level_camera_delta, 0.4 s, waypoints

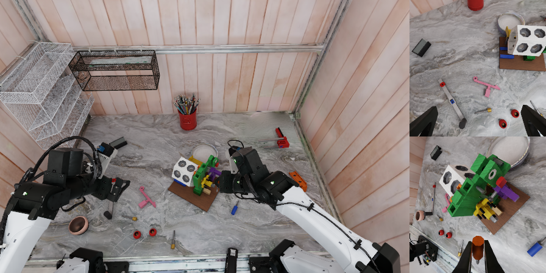R 46 674 350, -56 72 41, 83 53 19, 13. L -293 618 338, 30 74 60, 89 0 -45, 99. Camera 858, 0 77 63, 100 1 0

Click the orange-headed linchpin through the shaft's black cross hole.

R504520551521524540487 L500499500500500500501
